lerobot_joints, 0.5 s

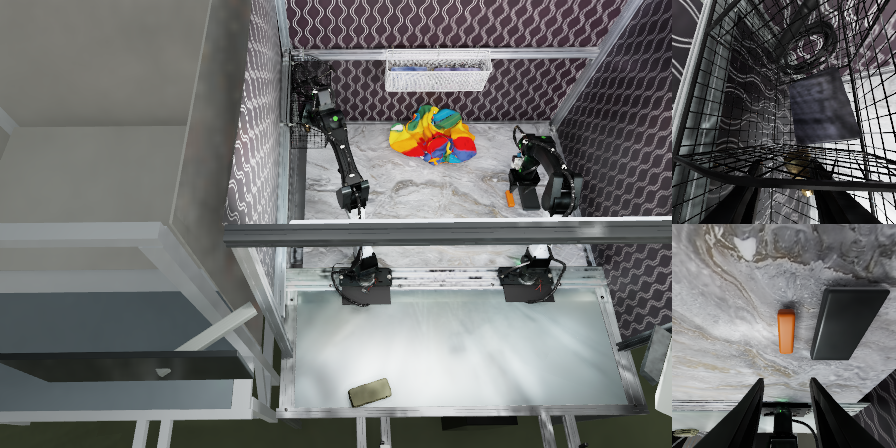R joints 0 113 93 -80 0 -2, 330 -309 94, -18 0 -98, 1 -100 -1, 48. L joints 19 126 152 -67 -11 33, 503 514 333, 61 44 -67, 4 -85 -52, 47. Camera -588 419 1592, 46 0 -89, -1 -100 0
{"right_j1.pos": -0.4, "right_j2.pos": 113.0, "right_j3.pos": 93.2, "right_j4.pos": -80.4, "right_j5.pos": 0.0, "right_j6.pos": -1.8, "right_grip.pos": 51, "left_j1.pos": 19.2, "left_j2.pos": 125.8, "left_j3.pos": 151.9, "left_j4.pos": -67.0, "left_j5.pos": -11.5, "left_j6.pos": 33.4, "left_grip.pos": 50}

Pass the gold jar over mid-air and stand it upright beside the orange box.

{"right_j1.pos": -0.4, "right_j2.pos": 113.0, "right_j3.pos": 93.2, "right_j4.pos": -80.4, "right_j5.pos": 0.0, "right_j6.pos": -1.8, "right_grip.pos": 52, "left_j1.pos": 20.1, "left_j2.pos": 129.7, "left_j3.pos": 153.1, "left_j4.pos": -68.7, "left_j5.pos": -10.0, "left_j6.pos": 33.5, "left_grip.pos": 51}
